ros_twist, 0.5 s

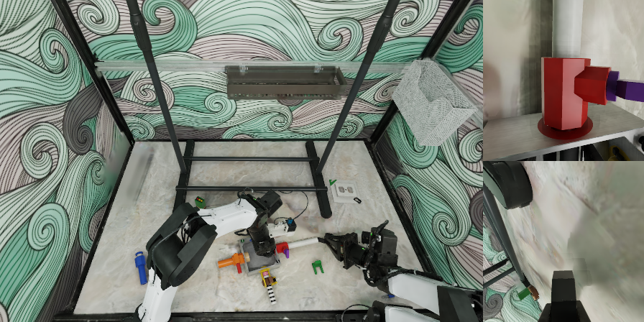R 251 -236 36, 63 50 -59, -61 -14 -78, 14. L 226 -23 28, -19 -31 -93, -94 -22 27, 37. Camera -52 74 844, 63 -1 -78, -1 -100 1

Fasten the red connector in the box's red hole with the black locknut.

right_twist: {linear: {x: 0.000, y: -0.003, z: -0.001}, angular: {x: 0.00, y: 0.00, z: 0.00}}
right_gripper: {position: 0.000}
left_twist: {linear: {x: 0.000, y: -0.001, z: 0.000}, angular: {x: 0.01, y: 0.00, z: 0.00}}
left_gripper: {position: 0.000}
